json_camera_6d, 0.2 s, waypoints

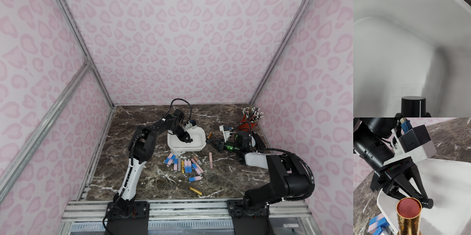R 196 140 867, -85 -18 49, 51 -10 85, 19. L 80 150 958, 62 61 50, 34 37 -86, 19. Camera 883, 1 -63 -77
{"right": {"position": [0.196, 0.140, 0.867], "rotation": [0.103, -0.978, -0.179, 0.511, -0.103, 0.853], "gripper": 0.019}, "left": {"position": [0.080, 0.150, 0.958], "rotation": [0.710, -0.704, -0.022, 0.340, 0.370, -0.864], "gripper": 0.019}}

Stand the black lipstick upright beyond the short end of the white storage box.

{"right": {"position": [0.217, 0.131, 0.891], "rotation": [0.056, -0.960, -0.274, 0.597, -0.188, 0.780], "gripper": 0.000}, "left": {"position": [0.076, 0.169, 0.969], "rotation": [0.749, -0.663, -0.011, 0.331, 0.388, -0.860], "gripper": 0.000}}
